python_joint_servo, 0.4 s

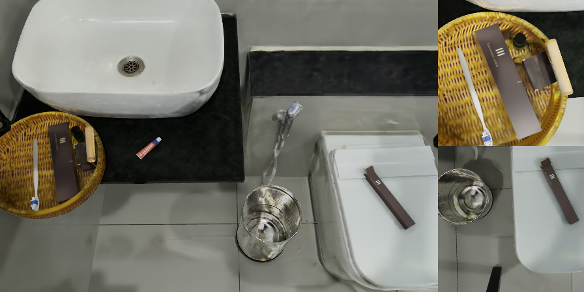R joints -19 76 79 -72 -7 -18, 277 -383 222, 37 1 -93, 0 -100 -1, 42. L joints 6 71 83 -74 5 8, 275 325 269, 48 -3 -88, -6 -100 0, 35. Camera 0 -2 701, 49 -1 -87, 0 -100 1
right.servo_j([-0.333, 1.332, 1.375, -1.254, -0.126, -0.310])
right.gripper.move(0.042)
left.servo_j([0.102, 1.233, 1.448, -1.290, 0.079, 0.138])
left.gripper.move(0.035)

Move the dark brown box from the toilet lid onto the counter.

right.servo_j([-0.397, 1.376, 1.216, -1.029, -0.193, -0.450])
right.gripper.move(0.041)
left.servo_j([0.000, 1.163, 1.288, -1.106, 0.039, 0.076])
